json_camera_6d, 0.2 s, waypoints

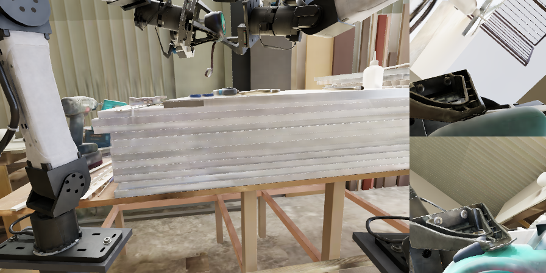R 43 -291 551, -81 -28 51, 21 68 70, 92. L 27 -281 567, 98 16 14, 8 -87 48, 66. Camera 253, -5 -98 -20
{"right": {"position": [0.043, -0.291, 0.551], "rotation": [0.543, -0.679, 0.494, 0.213, 0.680, 0.701], "gripper": 0.092}, "left": {"position": [0.027, -0.281, 0.567], "rotation": [-0.202, 0.458, 0.865, 0.078, -0.873, 0.481], "gripper": 0.066}}

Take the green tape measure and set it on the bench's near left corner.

{"right": {"position": [0.067, -0.268, 0.550], "rotation": [0.529, -0.681, 0.507, 0.256, 0.697, 0.669], "gripper": 0.092}, "left": {"position": [-0.001, -0.283, 0.591], "rotation": [-0.313, 0.395, 0.864, 0.058, -0.900, 0.432], "gripper": 0.025}}
